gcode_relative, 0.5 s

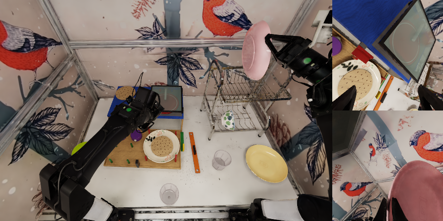R 388 -246 596, 80 57 20, 57 -60 -56, 6. L 383 127 248, 62 -16 -77, 51 -66 55, 89. Camera -48 61 797, 64 0 -77, -1 -100 -1

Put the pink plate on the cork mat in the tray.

T1 G91 G1 X-32.4 Y45.3 Z-4.3 A-5.4 B-2.7 C-0.5 S0.0
T2 G91 G1 X46.3 Y31.1 Z13.0 A7.6 B-1.7 C-5.0 S89.6
